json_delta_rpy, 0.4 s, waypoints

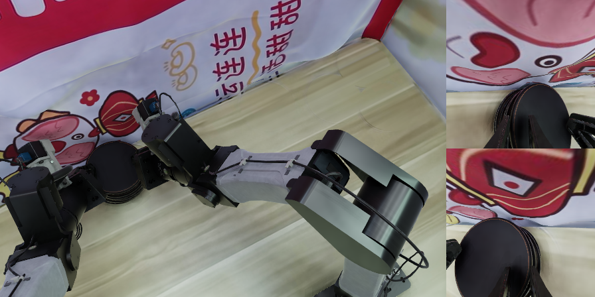R 400 -4 61, 64 40 -66, 14 -90 -42, 22. L 416 96 76, 69 -38 -61, -11 -89 43, 22. Camera 54 5 817, 35 -19 -92, -47 -88 0

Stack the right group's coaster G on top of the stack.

{"right": {"position": {"x": 9.1, "y": -4.0, "z": -9.2}, "rotation": {"roll": 0.1, "pitch": -1.7, "yaw": -1.6}, "grip": 0.23}, "left": {"position": {"x": -16.9, "y": -5.9, "z": -31.8}, "rotation": {"roll": -1.2, "pitch": 4.2, "yaw": -3.0}}}
